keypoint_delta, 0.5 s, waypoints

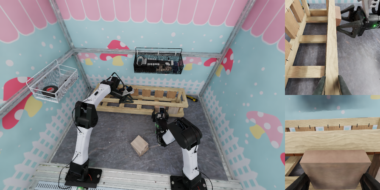R 142 707 526, 8 0 100, 100 1 -8, 76. L -71 649 570, 84 54 -7, -8 0 -100, 19. Camera 824, 1 72 70, 100 -1 0

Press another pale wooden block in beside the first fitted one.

R502511506540545493460539499 L500500499501500519498500481
